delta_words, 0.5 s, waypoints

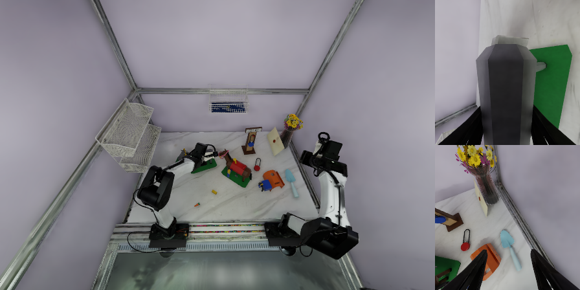R 500 628 423, 30 71 63, 90 0 -43, 66. L -100 788 550, 3 72 69, 25 67 -70, 62. Camera 892, 1 77 63, 100 -1 0

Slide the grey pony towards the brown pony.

R right 0 tipaway 0 open 1 L right 3 up 26 near 67 tipaway 3 ccw 26 tipleft 2 close 41
